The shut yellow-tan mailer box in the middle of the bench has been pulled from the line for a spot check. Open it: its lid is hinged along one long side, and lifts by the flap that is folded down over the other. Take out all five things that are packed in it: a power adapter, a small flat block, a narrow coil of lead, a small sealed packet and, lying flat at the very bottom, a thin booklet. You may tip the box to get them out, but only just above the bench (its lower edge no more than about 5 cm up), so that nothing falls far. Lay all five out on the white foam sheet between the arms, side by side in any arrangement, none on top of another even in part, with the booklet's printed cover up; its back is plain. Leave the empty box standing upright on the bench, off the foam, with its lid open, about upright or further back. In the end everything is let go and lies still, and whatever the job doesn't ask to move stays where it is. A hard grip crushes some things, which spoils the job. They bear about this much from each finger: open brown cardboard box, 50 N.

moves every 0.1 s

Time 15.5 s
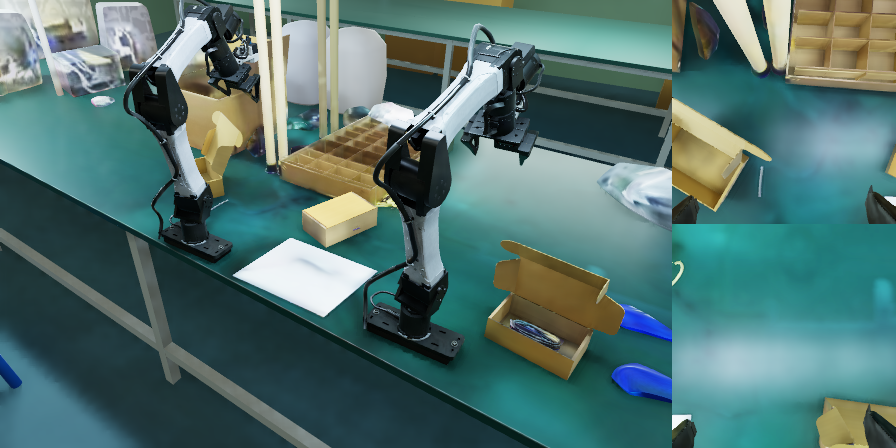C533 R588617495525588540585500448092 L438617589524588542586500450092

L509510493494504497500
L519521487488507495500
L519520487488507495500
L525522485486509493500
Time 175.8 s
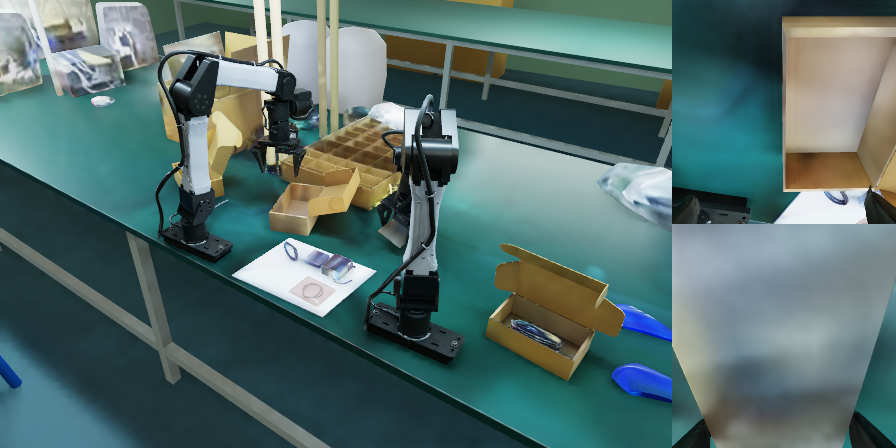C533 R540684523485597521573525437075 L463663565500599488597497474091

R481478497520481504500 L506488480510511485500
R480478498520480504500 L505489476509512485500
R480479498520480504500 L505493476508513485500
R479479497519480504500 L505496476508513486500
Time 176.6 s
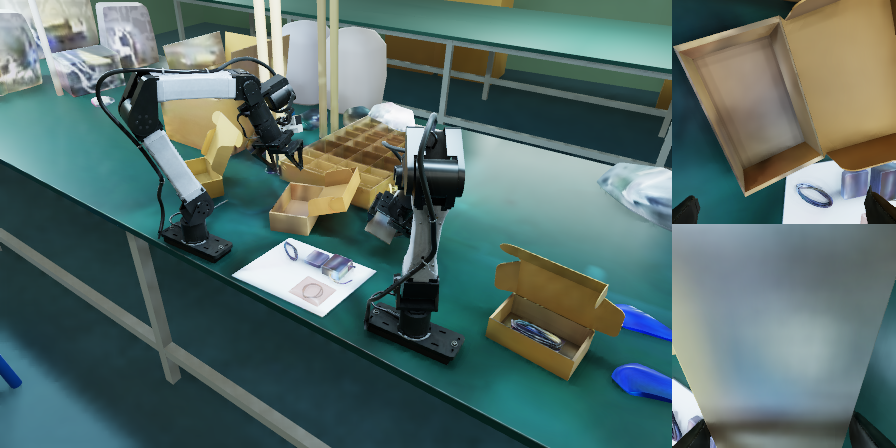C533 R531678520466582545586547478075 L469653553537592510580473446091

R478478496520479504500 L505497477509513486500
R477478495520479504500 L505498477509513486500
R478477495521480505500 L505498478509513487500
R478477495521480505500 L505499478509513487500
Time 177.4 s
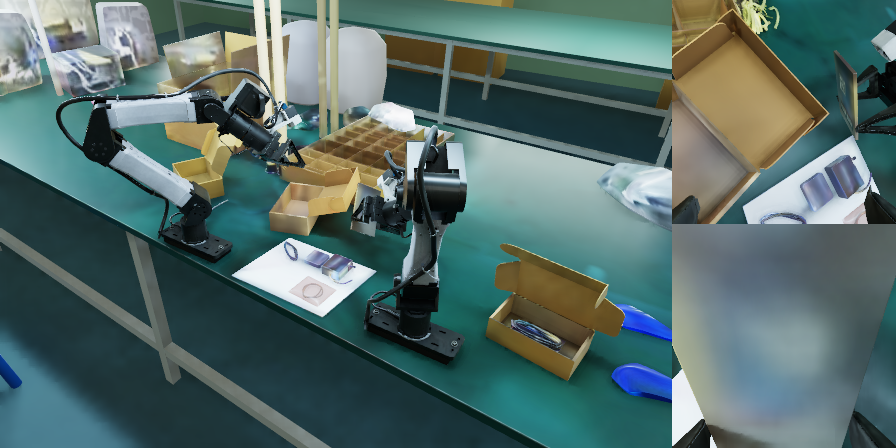C533 R519671517439557555579552534075 L477643537577563512543464417091

R479477492521480505500 L505503482512511488500
R480477492521480505500 L505503482512511488500
R480477492521479505500 L506504482512510489500
R480478491521479506500 L507505482513510489500
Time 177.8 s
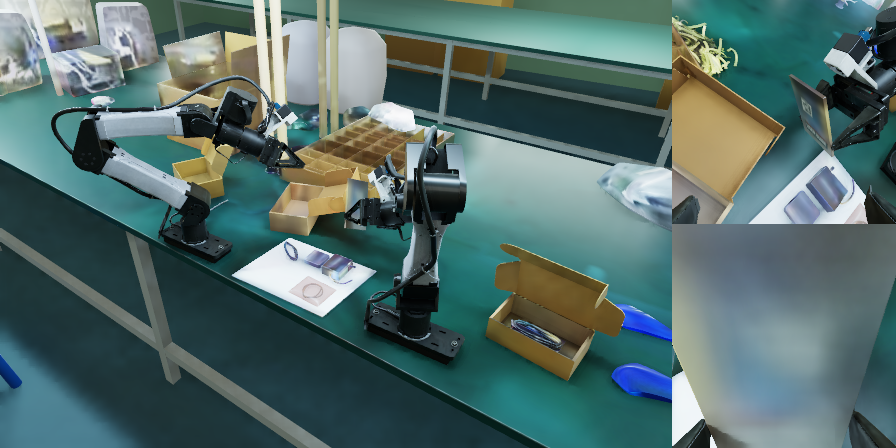C533 R514668515428545553570546555075 L479639531588547508525468409091

R480480490520479506500 L508506482513510488500
R480484488518479505500 L508508482513509488500
R480484488518479505500 L508511480514509489500
R479483488518479505500 L508513479514510489500
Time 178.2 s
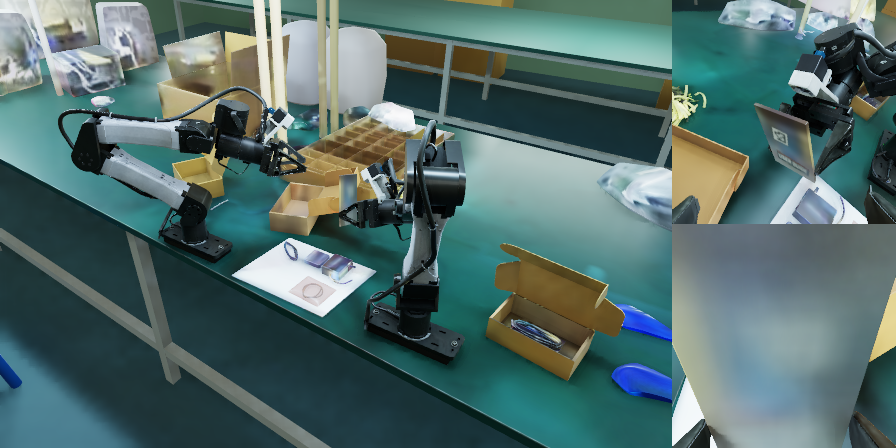C533 R509663514416530546554533577075 L484635522597525498504478402091

R479484487518479505500 L509514478514509488500
R479484487517479505500 L509516479514509489500
R484488488512484504500 L506519486511506495500
R486488489511485504500 L506523489510504498500
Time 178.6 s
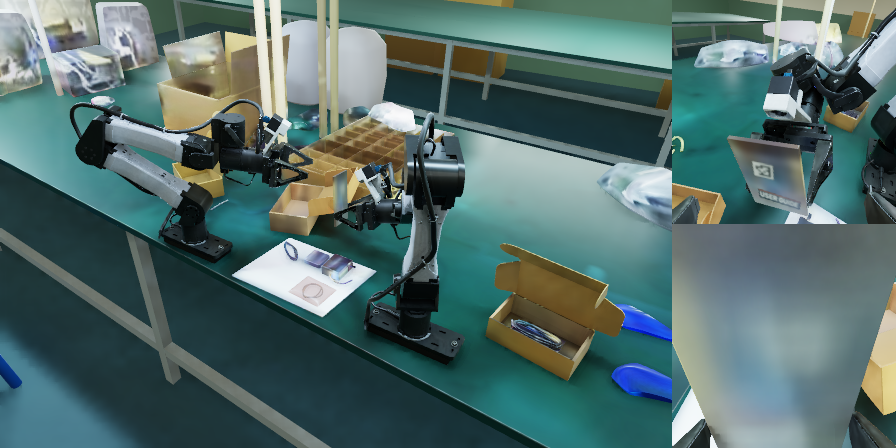C533 R505661512409521536540521589075 L487634515599508490491490401091

R487487492511487504500 L506520488509504497500
R487488492510487503500 L506519488509504497500
R488489493508489503500 L505521491508503499500
R491489495507491502500 L503520494506502501500
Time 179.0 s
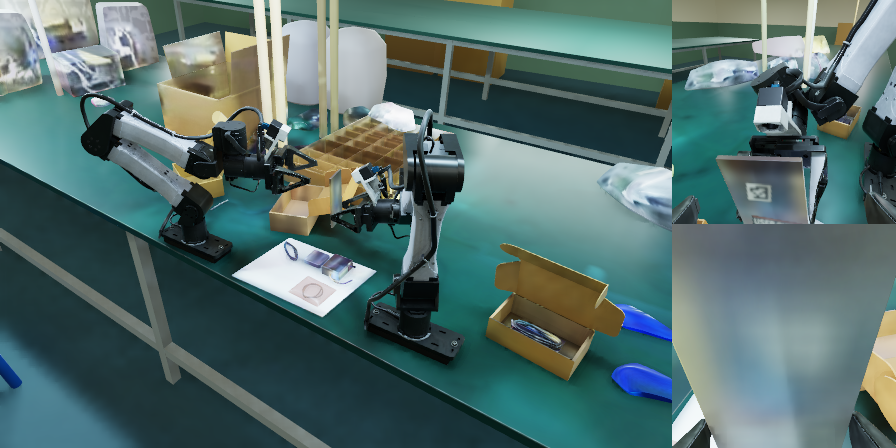C533 R502659510406516529531514594075 L489634510599501485485498401091

R491488496508491503500 L501520497504501503500
R490487497509490503500 L500518500503500503500
R489487496509488503500 L500516501502500503500
R488486496510488503500 L500516500502500503500
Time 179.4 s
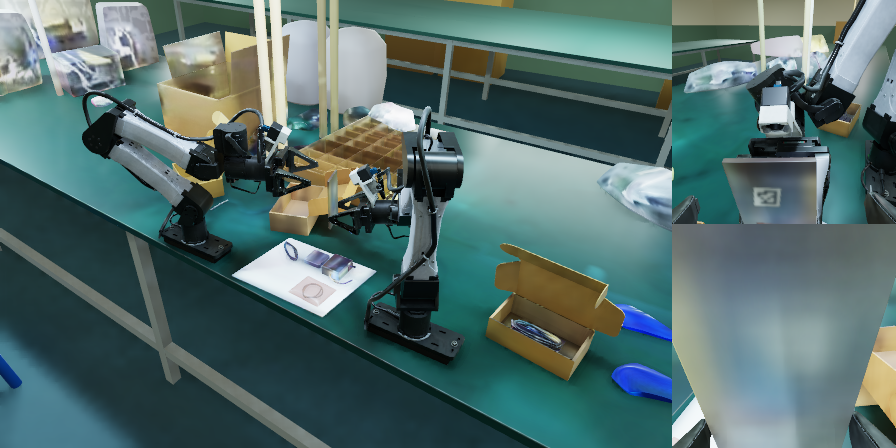C533 R500659508403513522524508597075 L489635510599501485485500401091

R491484499510490502500 L500516501501500504500
R493485500507493502500 L500513501501500503500
R495487502505495501500 L499507501
R496488502504496501500 L500504501
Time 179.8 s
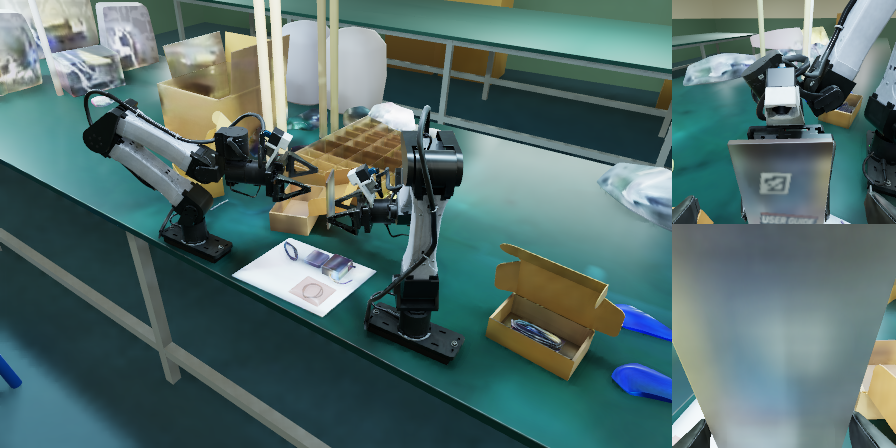C533 R499658507402511519519504598075 L489639510599504485485501401091

R496488503504497501500
R496488503503497501500
R497490502502498501500
R499493501
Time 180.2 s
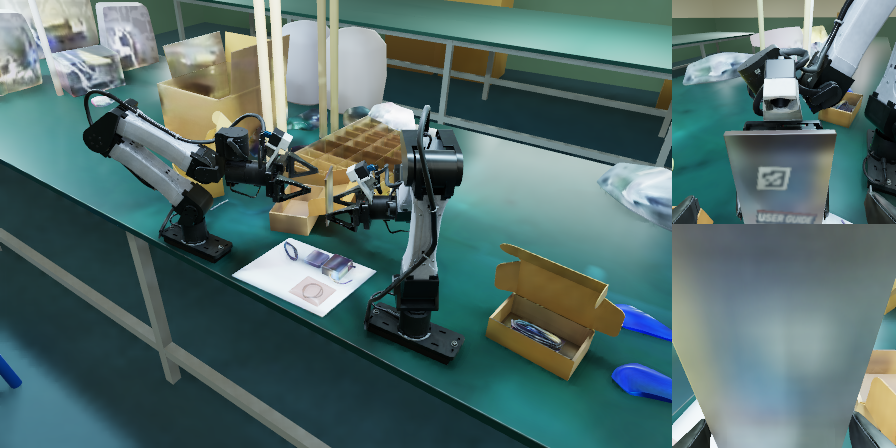C533 R498656508402510517517502599075 L489639510599504485485501401091

R499496500
R500497500
R500497500
R500498500
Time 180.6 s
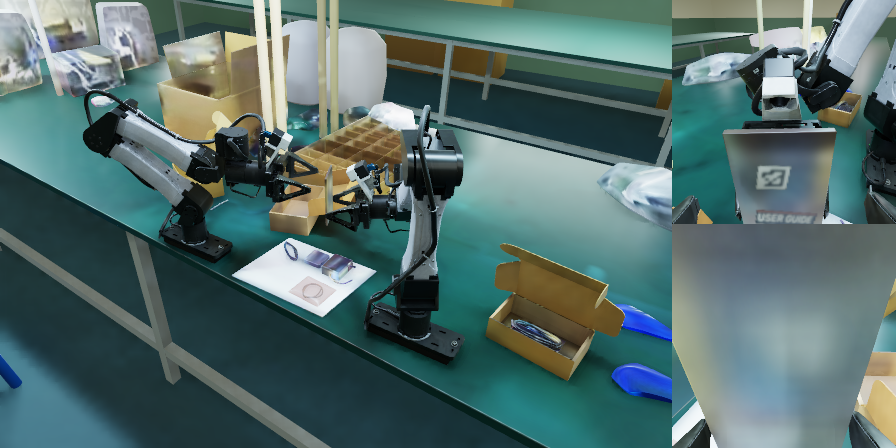C533 R498656508402510516516502599075 L489639510599504484484501401091

hold
hold
hold
hold
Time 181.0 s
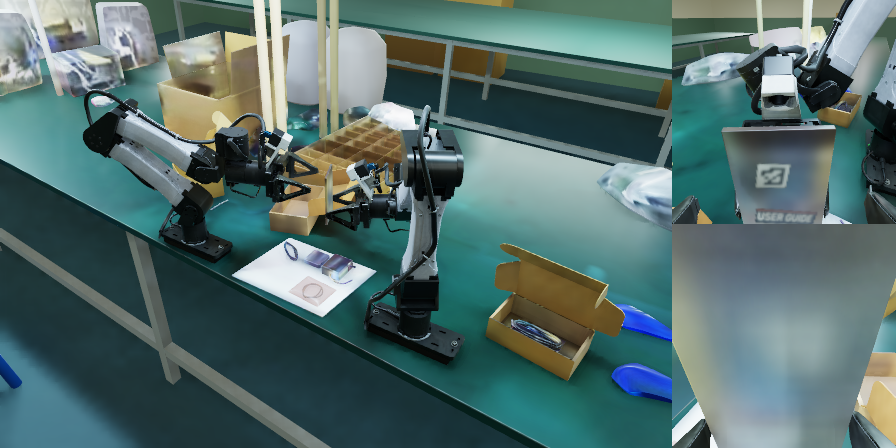C533 R498655508402510516517502599075 L489639510599504484484501401091

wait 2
L508500499498499497500
L514501499497499495500
L515510499497499498500
L512513499
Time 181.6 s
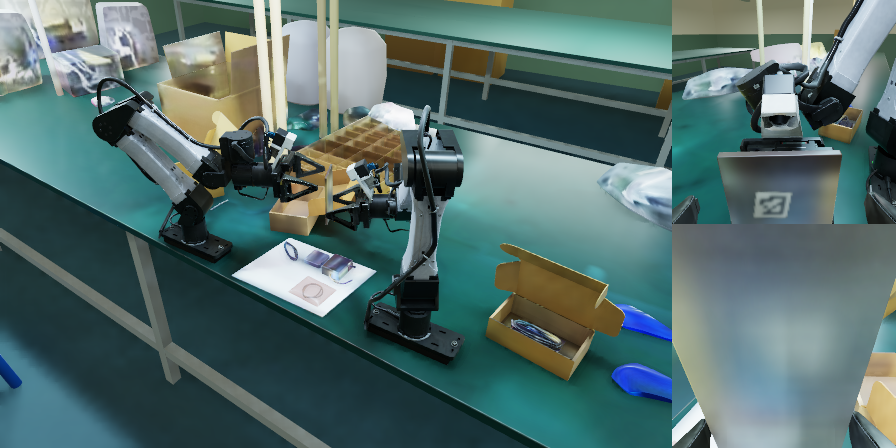C533 R498655508402510516517502599075 L493637509599496484484501401091

L510507500
L509503500
L509497500
L509494500
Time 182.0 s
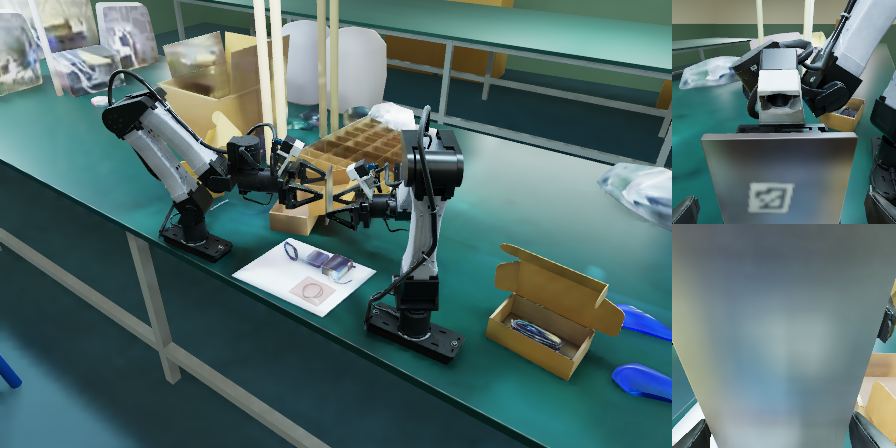C533 R498655508402510516517502599075 L496643509599501484484500401091

L510490500
L511487499498500497500
L509486499498500497500
L506487499498500497500
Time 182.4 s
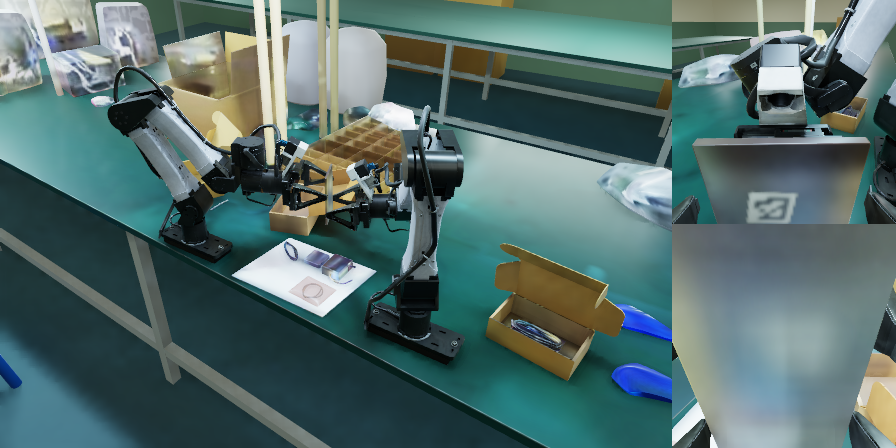C533 R498655508402510516517502599075 L498643509599502485485500401091

L504487499498500497500
L504487499498500497500
L504487500498500497500
L504487499498500497500
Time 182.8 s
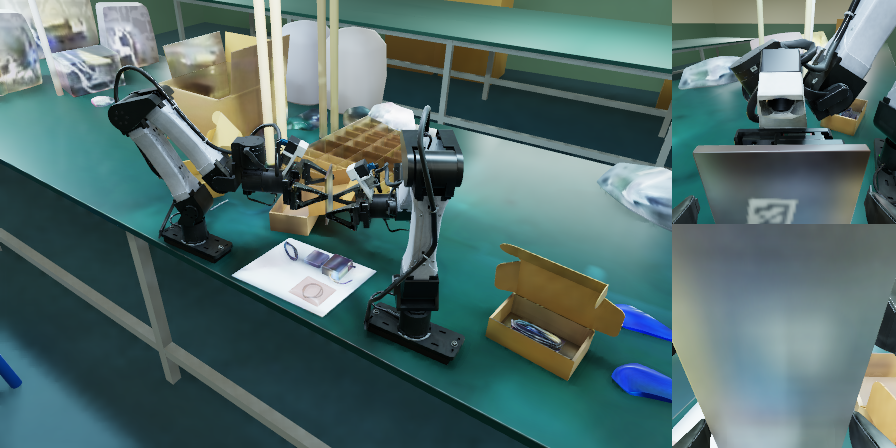C533 R498655508402510516517502599075 L499642509599500485485500401091

L503490500
L501494500
L501497500
hold
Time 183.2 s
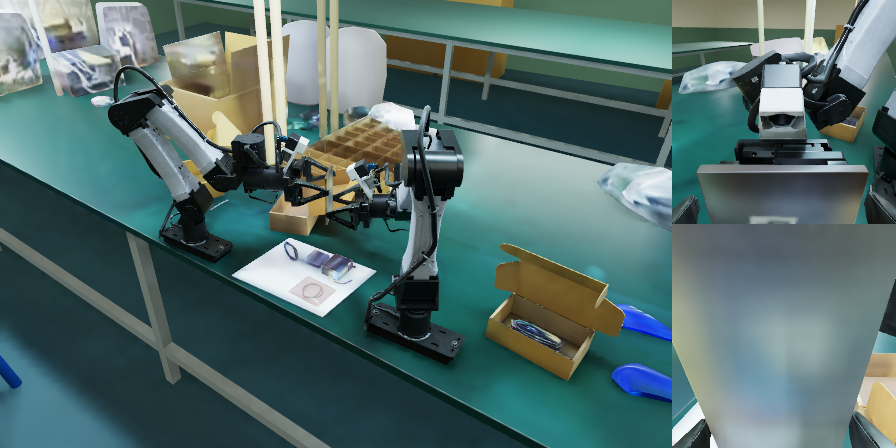C533 R498655508402510516517502599075 L499640509599499485485499401091

hold
hold
hold
L500500500500500500495
L500500500500500500495
